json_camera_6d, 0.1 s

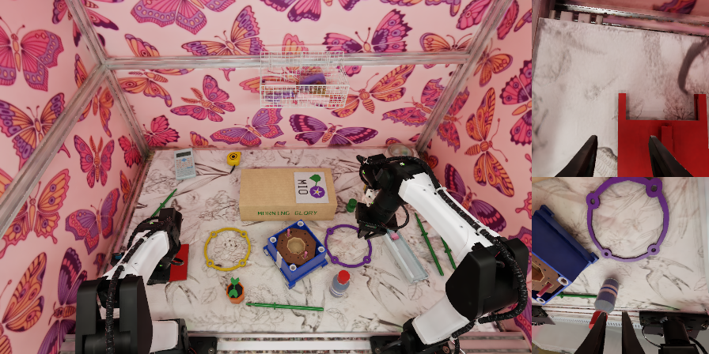R 268 159 793, -17 70 69, 97 24 -1, 15. L -331 280 836, -49 59 64, -11 -77 63, 48. Camera 880, -1 -64 -77
{"right": {"position": [0.268, 0.159, 0.793], "rotation": [0.168, -0.671, 0.722, 0.972, 0.236, -0.007], "gripper": 0.015}, "left": {"position": [-0.331, 0.280, 0.836], "rotation": [-0.865, -0.234, -0.443, -0.112, -0.771, 0.627], "gripper": 0.048}}

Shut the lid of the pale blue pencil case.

{"right": {"position": [0.320, 0.148, 0.819], "rotation": [-0.050, -0.853, 0.520, 0.998, -0.065, -0.011], "gripper": 0.015}, "left": {"position": [-0.331, 0.280, 0.836], "rotation": [-0.865, -0.234, -0.443, -0.112, -0.772, 0.626], "gripper": 0.047}}
